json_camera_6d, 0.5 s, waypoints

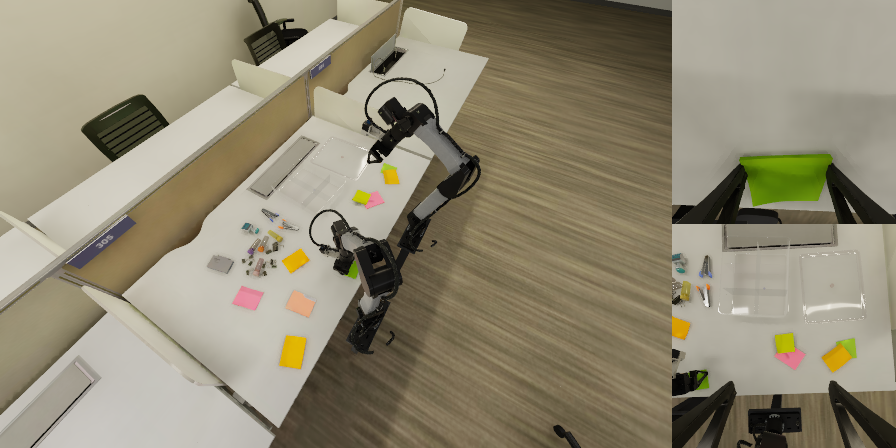R 157 -279 1014, -40 26 88, 55 -70 46, 93. L 41 176 1079, 1 54 84, 41 -77 49, 74. Camera 1016, 0 -54 -84
{"right": {"position": [0.157, -0.279, 1.014], "rotation": [-0.737, -0.662, -0.139, 0.545, -0.703, 0.457], "gripper": 0.093}, "left": {"position": [0.041, 0.176, 1.079], "rotation": [-0.913, -0.341, 0.226, 0.409, -0.770, 0.490], "gripper": 0.074}}

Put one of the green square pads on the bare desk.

{"right": {"position": [0.190, -0.272, 1.084], "rotation": [-0.643, -0.764, 0.057, 0.722, -0.579, 0.379], "gripper": 0.093}, "left": {"position": [0.043, 0.132, 1.052], "rotation": [-0.909, -0.347, 0.232, 0.417, -0.769, 0.485], "gripper": 0.063}}
